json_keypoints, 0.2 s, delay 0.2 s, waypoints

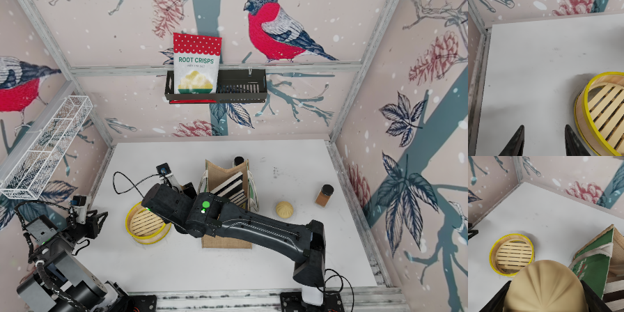R 243 117 309, 72 37 -58, 47 -88 2, 63. L 284 433 121, 83 -22 -51, -24 -97 2, 39. Camera -121 -58 912, 64 -1 -77, -2 -100 -1
{"right": {"points": [156.6, 71.9, 379.4, 223.5, 153.3, 308.5, 262.8, 79.9, 310.3]}, "left": {"points": [183.7, 459.0, 181.7, 276.7, 404.5, 121.3, 290.8, 461.8, 120.0]}}

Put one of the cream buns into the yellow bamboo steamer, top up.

{"right": {"points": [157.1, 180.0, 297.8, 231.5, 259.4, 234.3, 265.0, 190.1, 233.6]}, "left": {"points": [183.5, 460.2, 181.1, 275.9, 404.1, 120.9, 290.7, 462.4, 119.5]}}
